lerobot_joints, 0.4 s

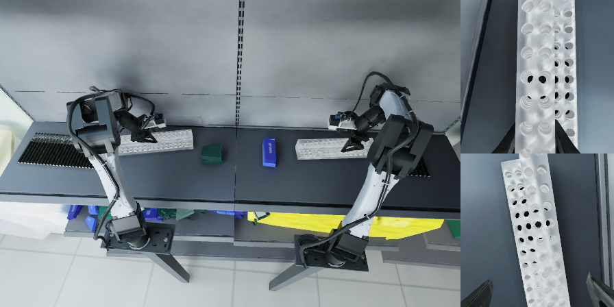R joints -17 128 110 -77 -18 -106, 409 -381 88, 1 33 -94, 100 -3 0, 91. L joints 19 123 87 -57 31 99, 392 356 34, 12 -49 -86, -98 -20 -2, 32. Camera -187 13 855, 54 3 -84, 8 -100 2
{"right_j1.pos": -16.9, "right_j2.pos": 128.1, "right_j3.pos": 109.7, "right_j4.pos": -77.2, "right_j5.pos": -18.2, "right_j6.pos": -105.9, "right_grip.pos": 99, "left_j1.pos": 19.3, "left_j2.pos": 123.2, "left_j3.pos": 86.5, "left_j4.pos": -57.0, "left_j5.pos": 30.8, "left_j6.pos": 98.7, "left_grip.pos": 34}

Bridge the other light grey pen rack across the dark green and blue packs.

{"right_j1.pos": -16.9, "right_j2.pos": 128.1, "right_j3.pos": 109.7, "right_j4.pos": -77.2, "right_j5.pos": -18.2, "right_j6.pos": -105.9, "right_grip.pos": 100, "left_j1.pos": 19.3, "left_j2.pos": 122.6, "left_j3.pos": 87.3, "left_j4.pos": -58.6, "left_j5.pos": 30.7, "left_j6.pos": 98.8, "left_grip.pos": 0}
